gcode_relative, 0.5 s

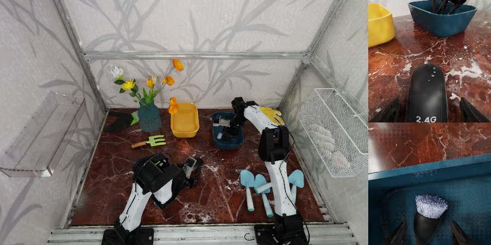R 506 -160 42, 5 37 -93, 98 -19 -2, 56. L 302 31 24, 76 -55 -34, -59 -81 0, 76. Camera -155 98 900, 66 -3 -75, -2 -100 1

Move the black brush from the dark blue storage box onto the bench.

T1 G91 G1 X-0.4 Y-0.2 Z-7.1 A-0.1 B0.1 C-0.2 S54.9
T2 G91 G1 X0.4 Y-0.4 Z0.3 A-0.1 B-0.1 C0.0 S75.2
